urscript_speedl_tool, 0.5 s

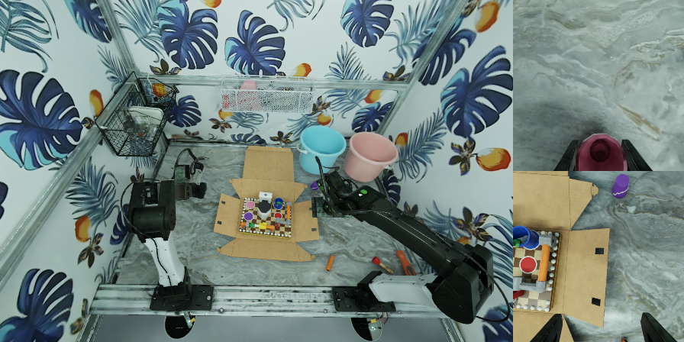R 267 683 402, 0 89 46, 100 -1 1, 69. L -233 821 582, 17 77 62, 96 0 -26, 37. Camera 854, 2 76 64, 100 -3 0

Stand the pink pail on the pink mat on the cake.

speedl(in_tool([0.027, 0.140, -0.032, 0.08, -0.20, -0.14]), a=5) # right
rq_move(66) # right
speedl(in_tool([0.052, 0.036, -0.067, -0.04, 0.00, 0.07]), a=5) # left
rq_move(168) # left
